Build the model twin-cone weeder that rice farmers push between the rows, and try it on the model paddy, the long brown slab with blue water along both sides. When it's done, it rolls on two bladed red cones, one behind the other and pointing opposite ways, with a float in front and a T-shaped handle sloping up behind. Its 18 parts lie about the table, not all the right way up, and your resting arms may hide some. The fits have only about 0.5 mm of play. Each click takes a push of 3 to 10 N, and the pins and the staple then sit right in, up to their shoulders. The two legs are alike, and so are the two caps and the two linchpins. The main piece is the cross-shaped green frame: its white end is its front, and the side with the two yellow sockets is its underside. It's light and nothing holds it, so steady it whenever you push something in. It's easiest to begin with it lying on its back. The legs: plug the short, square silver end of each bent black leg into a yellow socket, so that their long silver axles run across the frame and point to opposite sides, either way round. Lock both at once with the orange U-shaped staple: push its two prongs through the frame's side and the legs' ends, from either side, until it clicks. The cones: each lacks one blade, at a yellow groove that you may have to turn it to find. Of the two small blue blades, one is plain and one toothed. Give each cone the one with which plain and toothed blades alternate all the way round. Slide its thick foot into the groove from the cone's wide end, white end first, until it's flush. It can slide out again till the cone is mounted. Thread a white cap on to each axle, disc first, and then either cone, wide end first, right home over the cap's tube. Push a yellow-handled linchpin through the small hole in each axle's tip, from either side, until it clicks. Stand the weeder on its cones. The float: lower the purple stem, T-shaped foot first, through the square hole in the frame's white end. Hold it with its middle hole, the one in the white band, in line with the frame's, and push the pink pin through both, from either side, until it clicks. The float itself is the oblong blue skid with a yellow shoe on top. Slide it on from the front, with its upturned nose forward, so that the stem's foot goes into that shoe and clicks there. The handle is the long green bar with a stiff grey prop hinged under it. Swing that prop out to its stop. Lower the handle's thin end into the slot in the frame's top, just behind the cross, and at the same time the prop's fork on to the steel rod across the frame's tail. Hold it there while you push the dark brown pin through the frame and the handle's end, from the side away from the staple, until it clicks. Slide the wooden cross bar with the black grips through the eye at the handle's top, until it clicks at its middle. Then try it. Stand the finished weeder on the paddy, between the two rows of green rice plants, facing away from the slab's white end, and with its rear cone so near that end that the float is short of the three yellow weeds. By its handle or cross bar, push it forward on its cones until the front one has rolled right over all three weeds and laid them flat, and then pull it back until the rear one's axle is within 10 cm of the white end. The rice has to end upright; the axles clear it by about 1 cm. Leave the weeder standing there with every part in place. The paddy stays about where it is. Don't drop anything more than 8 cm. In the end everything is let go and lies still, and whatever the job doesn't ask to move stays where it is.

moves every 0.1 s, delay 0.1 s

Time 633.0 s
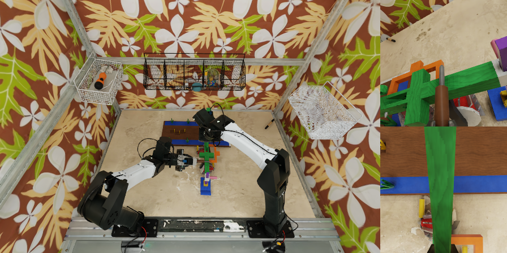C551 R524678375500588548600501498010 L510685343592536513494548413012

L501486504505500497490
L501486504505500497490
L501486504505500497490
L501486504505500497490
L501486504505500497490
L501487504505500497490
L501487503505500497490
